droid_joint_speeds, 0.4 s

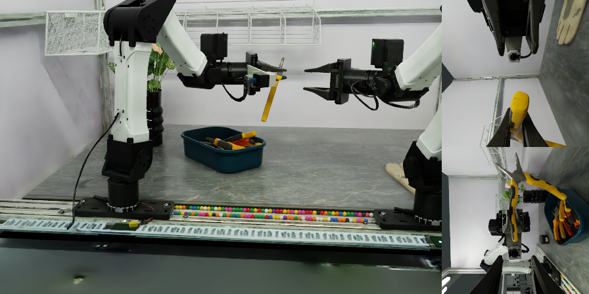R joints 19 64 26 38 -47 90, 270 -87 239, 43 90 -1, -1 -1 -100, 38. L joints -28 95 53 42 48 94, 338 -21 245, 23 -97 -1, 3 2 -100, 14. Camera -854 29 394, 96 8 -28, 9 -100 0

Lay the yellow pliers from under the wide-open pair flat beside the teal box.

[0.30, 0.30, 0.08, 0.34, 0.31, -0.11, 0.60, 0.00, 0.00, 0.00, 0.00, -0.01, 0.00, 1.00]
